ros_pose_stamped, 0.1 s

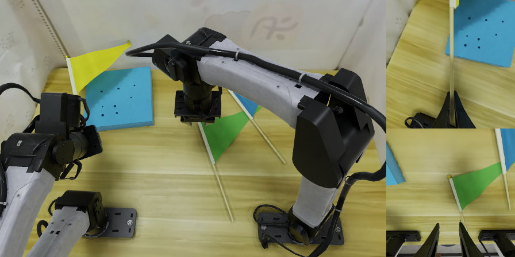R 230 1 118, -1 -2 -100, 0 -100 2, 30. L 171 276 104, 43 17 -89, 36 -93 0, 5. Camera -78 -5 715, 44 3 -90, 3 -100 -1
right_pose: {position: {x: 0.2300, y: 0.0014, z: 0.1182}, orientation: {x: 1.000, y: 0.001, z: -0.004, w: 0.009}}
right_gripper: {position: 0.0303}
left_pose: {position: {x: 0.1708, y: 0.2764, z: 0.1043}, orientation: {x: -0.955, y: -0.177, z: -0.236, w: 0.043}}
left_gripper: {position: 0.0048}

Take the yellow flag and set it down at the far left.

right_pose: {position: {x: 0.2037, y: -0.0147, z: 0.1118}, orientation: {x: 0.998, y: 0.058, z: 0.000, w: 0.002}}
right_gripper: {position: 0.0311}
left_pose: {position: {x: 0.1704, y: 0.2916, z: 0.0868}, orientation: {x: -0.966, y: -0.136, z: -0.216, w: 0.029}}
left_gripper: {position: 0.0000}
